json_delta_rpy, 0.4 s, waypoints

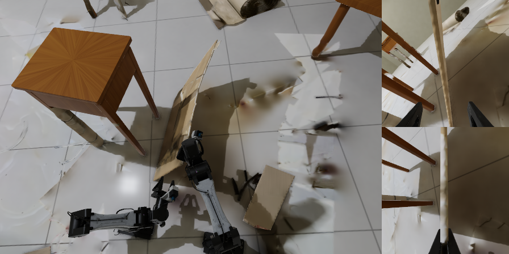R 359 10 302, 54 47 -70, 1 -83 -55, 7. L 219 80 196, 99 3 -11, -5 -77 -63, 58. Camera 24 -176 1267, 42 17 -89, 20 -98 -9

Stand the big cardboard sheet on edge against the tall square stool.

{"right": {"position": {"x": 0.0, "y": -3.0, "z": 2.0}, "rotation": {"roll": 0.7, "pitch": 0.1, "yaw": -0.7}, "grip": 0.00}, "left": {"position": {"x": 0.5, "y": -2.6, "z": 6.4}, "rotation": {"roll": -2.3, "pitch": -0.4, "yaw": -0.3}, "grip": 0.63}}
